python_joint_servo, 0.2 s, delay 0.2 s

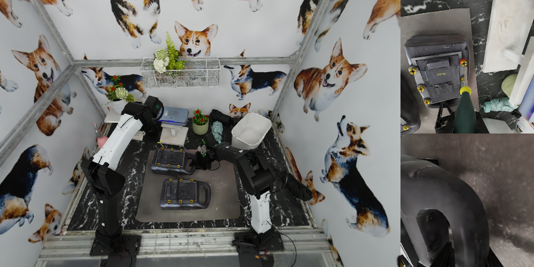R joints 25 115 74 -25 -35 39, 355 -25 39, 4 67 -75, -9 -74 -67, 32. L joints -23 119 131 -87 -2 -103, 406 139 223, 26 -6 -96, 95 -15 27, 19. Camera -127 -58 880, 65 -1 -76, -2 -100 -1
right.servo_j([0.440, 2.010, 1.291, -0.435, -0.619, 0.687])
right.gripper.move(0.032)
left.servo_j([-0.394, 2.077, 2.291, -1.515, -0.037, -1.802])
left.gripper.move(0.019)

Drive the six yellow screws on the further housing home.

right.gripper.move(0.000)
left.servo_j([-0.389, 2.128, 2.296, -1.531, -0.033, -1.798])
left.gripper.move(0.000)
